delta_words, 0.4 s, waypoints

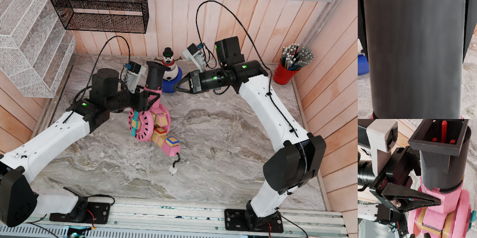R 5 547 433, -91 41 5, 36 73 58, 7. L -84 612 458, 70 44 57, 71 -32 -63, 60. Camera 853, 2 86 50, 100 -2 0

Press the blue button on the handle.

R right 10 up 4 away 12 tipaway 6 tipleft 1 L right 43 down 43 away 34 tipnear 34 cw 1 tipright 27 close 14
